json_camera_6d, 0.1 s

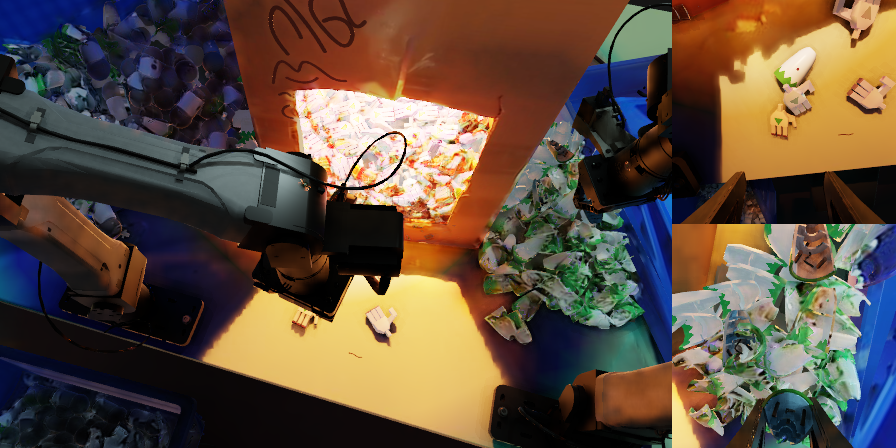R 351 -35 680, -5 29 96, 97 -20 11, 30. L -36 88 633, 1 41 91, 90 39 -18, 56. Camera 717, 0 -43 -90
{"right": {"position": [0.351, -0.035, 0.680], "rotation": [-0.219, -0.937, 0.274, 0.975, -0.196, 0.107], "gripper": 0.030}, "left": {"position": [-0.036, 0.088, 0.633], "rotation": [0.428, -0.827, 0.366, 0.904, 0.388, -0.181], "gripper": 0.056}}

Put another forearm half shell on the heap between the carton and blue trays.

{"right": {"position": [0.352, -0.034, 0.687], "rotation": [-0.192, -0.938, 0.289, 0.980, -0.169, 0.103], "gripper": 0.025}, "left": {"position": [-0.043, 0.094, 0.642], "rotation": [0.445, -0.803, 0.396, 0.895, 0.410, -0.175], "gripper": 0.056}}
